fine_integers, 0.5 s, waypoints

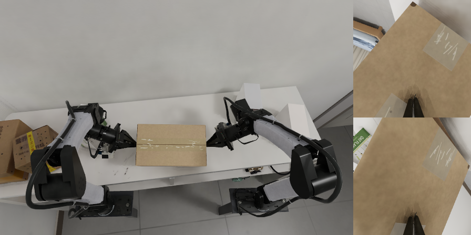R 204 -94 140, -21 85 -49, -63 -50 -60, 0. L 205 188 150, -13 -81 -57, 92 11 -37, 0. Camera -83 45 920, 46 -3 -89, -3 -100 2
20433,-9365,13960,-20597,6082,6357,0,20452,18820,14994,14611,19903,-11468,0

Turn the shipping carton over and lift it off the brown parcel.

20826,-7880,25570,-20028,4985,5801,0,20462,17554,26112,11890,19272,-11719,0
